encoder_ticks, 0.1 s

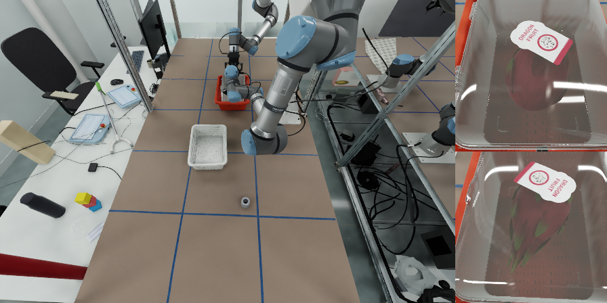R joints 35 -88 109 -43 121 -13, 352 -264 125, 2 45 -89, 100 -3 1, 70. L joints -26 -127 -97 -118 -114 9, 356 -11 130, -1 -45 -89, -100 3 0, 1. Camera 337 1120 1022, 3 -58 -81, -100 -3 -2
2448,1049,3290,1554,3430,1905,70,1758,604,950,703,747,2151,1

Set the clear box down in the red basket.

2439,1055,3269,1577,3423,1908,70,1763,603,972,677,752,2149,0
